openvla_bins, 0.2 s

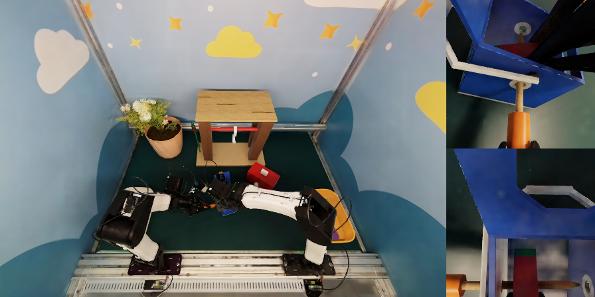R 8 246 846, -14 31 94, 95 -22 22, 16. L -72 268 849, 87 28 40, 30 34 -89, 15. Camera 884, 2 -64 -77

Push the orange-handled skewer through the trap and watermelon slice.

128 128 128 128 128 128 0 128 127 128 128 127 129 0
